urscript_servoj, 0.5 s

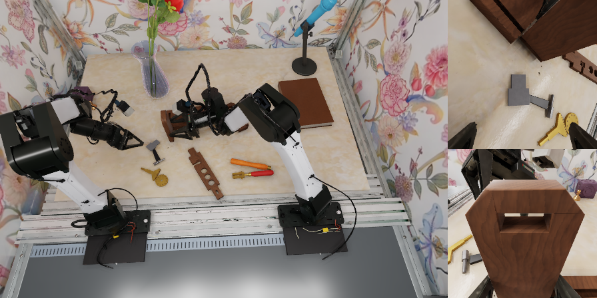R joints 39 134 71 43 -56 -16, 318 140 63, -12 97 -20, 99 13 -1, 56. L joints 17 100 57 -57 43 57, 272 270 66, 10 -70 -71, -61 -61 51, 93. Camera -191 -34 829, 47 -1 -88, -4 -100 -1
servoj([0.6764, 2.3453, 1.2332, 0.7554, -0.9845, -0.2800]) # right
rq_move(103) # right
servoj([0.3035, 1.7494, 0.9877, -0.9895, 0.7566, 1.0009]) # left
rq_move(3) # left

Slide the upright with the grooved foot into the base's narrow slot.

servoj([0.6752, 2.3436, 1.2349, 0.7532, -0.9865, -0.2779]) # right
rq_move(214) # right
rq_move(0) # left
